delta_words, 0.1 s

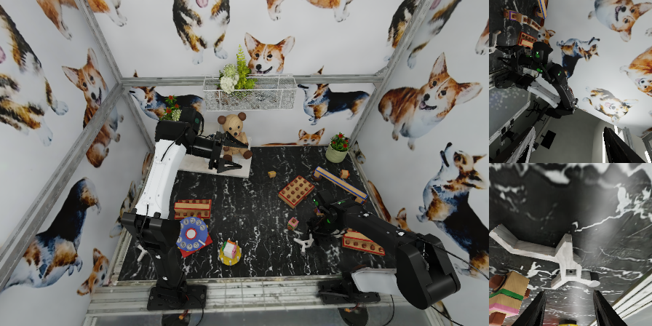R 264 831 316, -25 97 -4, 17 1 -99, 48. L -13 465 430, 96 26 -7, 26 -90 34, 67. Camera 884, 0 76 65, 100 0 0

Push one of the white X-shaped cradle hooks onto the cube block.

R left 4 down 19 tipaway 0 open 1 L right 0 open 1
